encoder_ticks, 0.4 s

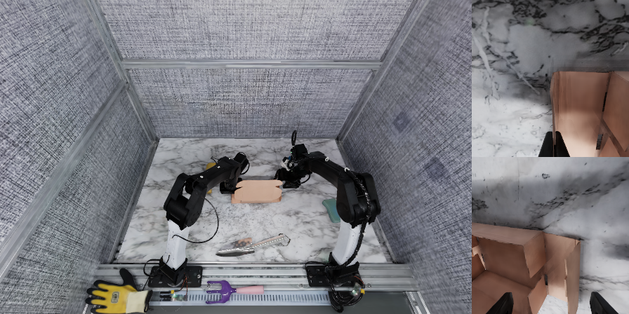R joints 13 112 82 -48 -28 16, 376 -139 63, 6 48 -87, -1 -87 -49, 64. L joints -32 119 89 -55 -4 -35, 351 94 35, 12 1 -99, 4 -100 -1, 2. Camera -124 72 881, 64 0 -77, 0 -100 0
2191,3326,2978,1499,1732,2236,64,1679,3396,3057,1419,2000,1653,2

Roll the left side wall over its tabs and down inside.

2168,3339,2943,1550,1630,2197,80,1679,3396,3057,1419,2000,1653,0
